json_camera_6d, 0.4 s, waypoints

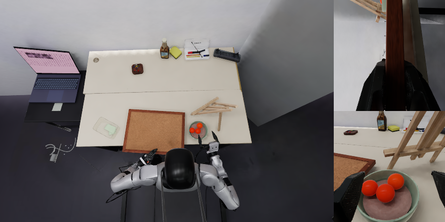R 238 144 966, -24 -88 41, 97 -24 7, 81. L -71 256 1035, 74 -63 23, 1 35 93, 16. Camera 1096, -2 -33 -94
{"right": {"position": [0.238, 0.144, 0.966], "rotation": [-0.038, -0.409, -0.912, 0.969, -0.238, 0.067], "gripper": 0.081}, "left": {"position": [-0.071, 0.256, 1.035], "rotation": [0.671, 0.692, -0.267, 0.006, 0.355, 0.935], "gripper": 0.016}}

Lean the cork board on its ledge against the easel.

{"right": {"position": [0.238, 0.144, 0.966], "rotation": [-0.038, -0.409, -0.912, 0.969, -0.238, 0.066], "gripper": 0.081}, "left": {"position": [-0.016, 0.171, 0.962], "rotation": [0.506, 0.661, -0.554, 0.418, 0.374, 0.828], "gripper": 0.000}}
